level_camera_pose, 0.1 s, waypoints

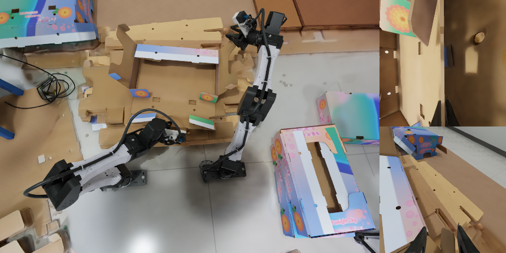R 195 701 707, -73 34 60, 54 -25 80, 37. L -61 888 357, 44 61 66, -7 75 -65, 3. Camera 1017, 3 93 36, 100 -3 0
R549675427427534560554475580037 L485722339544561566493575435003

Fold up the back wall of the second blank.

R551673427428535560561492579029 L484722339544562565492575434000
